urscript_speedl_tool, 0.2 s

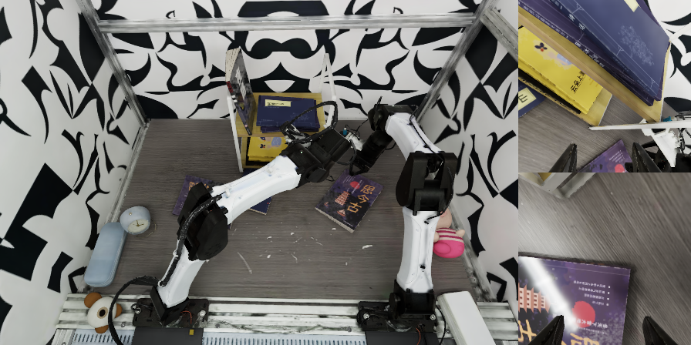R 320 808 575, -25 97 -3, 59 17 79, 63. L 127 652 532, 3 58 81, 77 -53 36, 44. Camera 873, -2 82 57, 100 2 0

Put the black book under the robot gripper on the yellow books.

speedl(in_tool([0.000, 0.000, 0.000, 0.00, 0.00, 0.00]), a=5) # right
rq_move(76) # right
speedl(in_tool([-0.050, -0.003, 0.021, 0.00, -0.20, 0.69]), a=5) # left
rq_move(113) # left
